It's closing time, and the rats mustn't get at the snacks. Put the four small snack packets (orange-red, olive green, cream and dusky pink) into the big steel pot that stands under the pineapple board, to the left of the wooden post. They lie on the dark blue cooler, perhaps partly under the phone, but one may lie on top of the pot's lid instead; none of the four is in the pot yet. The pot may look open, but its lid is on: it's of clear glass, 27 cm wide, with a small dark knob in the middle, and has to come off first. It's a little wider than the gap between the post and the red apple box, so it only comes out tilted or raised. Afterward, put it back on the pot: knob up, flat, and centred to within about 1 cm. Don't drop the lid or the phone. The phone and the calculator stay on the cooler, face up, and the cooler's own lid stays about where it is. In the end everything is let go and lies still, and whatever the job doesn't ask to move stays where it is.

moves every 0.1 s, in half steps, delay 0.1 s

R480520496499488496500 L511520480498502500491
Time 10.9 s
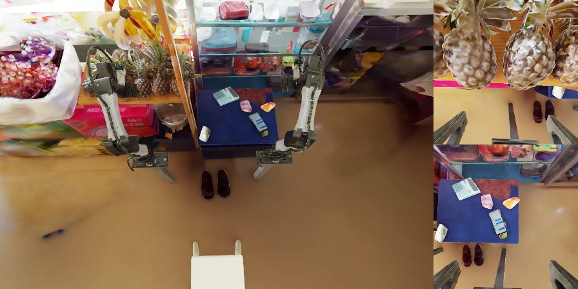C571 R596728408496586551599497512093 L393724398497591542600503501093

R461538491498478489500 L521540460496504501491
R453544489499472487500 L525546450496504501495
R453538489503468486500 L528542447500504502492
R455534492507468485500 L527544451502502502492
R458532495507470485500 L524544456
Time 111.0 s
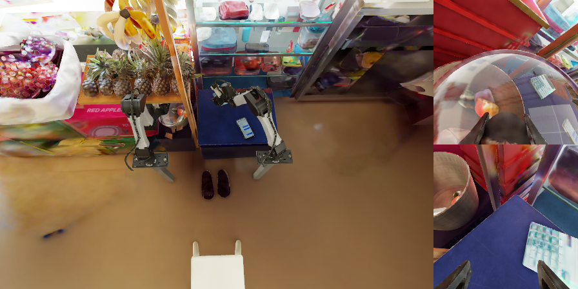C571 R500818448442564550563495578070 L419807430539546580586450487040

R489478495503496503500 L487482559523476524490
R492486498 L488482553521476525490
R497498497 L488484546521476525490
R502504498 L486484542519476525490
R502506500 L485488538517474526490
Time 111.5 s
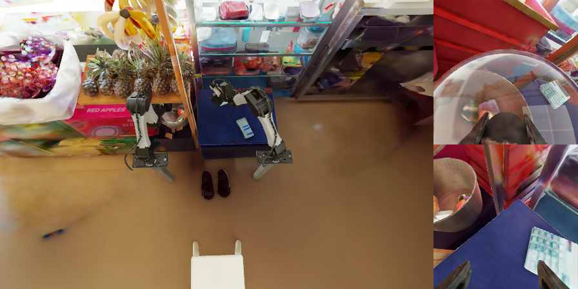C571 R498814448440563550561495579070 L422810437529546584591459491040

R502504500 L484488533514474528490
L482490533512474529490
L481492531511474531490
L480496526507474532490
L479500522505476534490
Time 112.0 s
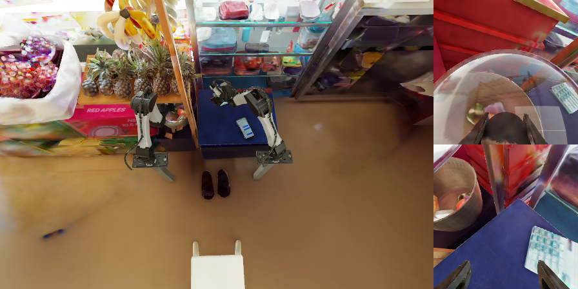C571 R498814447440563550561495579070 L425813440519550585596471496040

L481506520500478537490
L483510521495480540490
L479502522499482533490
L474504517497484530490
L468502513498486528490
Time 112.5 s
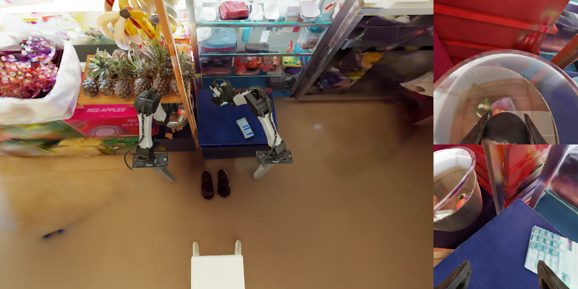C571 R498814447440563550561495579070 L428818440509559580599486499040

L468500515498486528490
L474496517500488527490
L478494518501490525490
L478492516501492523490
L478494514501494521490
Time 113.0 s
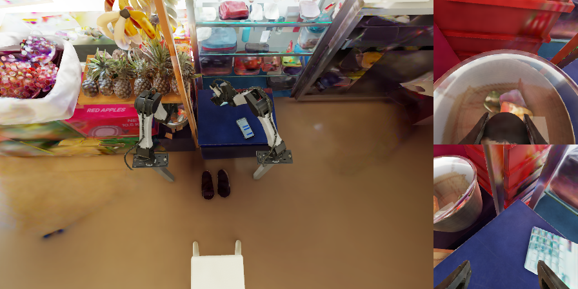C571 R498814448440563550561494579070 L427823440504566575600495499040

L478490514504492519490
L478484518506492518490
L480480518509490514490
L480480518509488514490
L480478518510488512490
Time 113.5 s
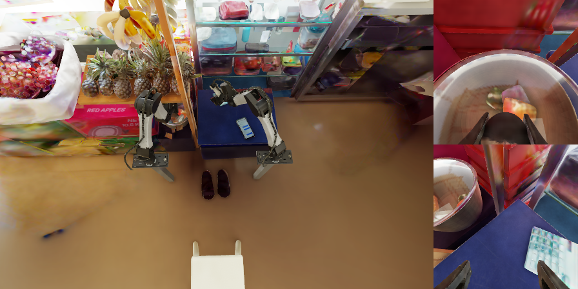C571 R498814448440563550561494579070 L427824439503569572600499497040

L478480518510488512490
L480478518510490510490
L480480516510490510490
L484480515509492506490
L489484512507494504490
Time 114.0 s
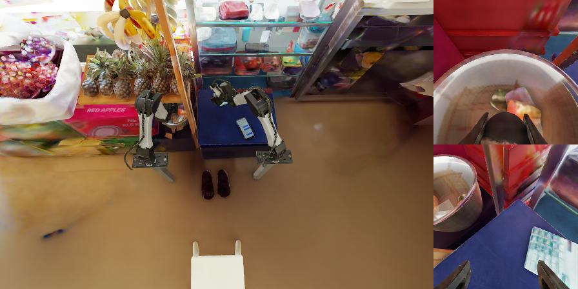C571 R498814448440563550561494579070 L425824440498568573600504500040

L496486509506496501490
L500486508
L503488507
L503488507
L505490505
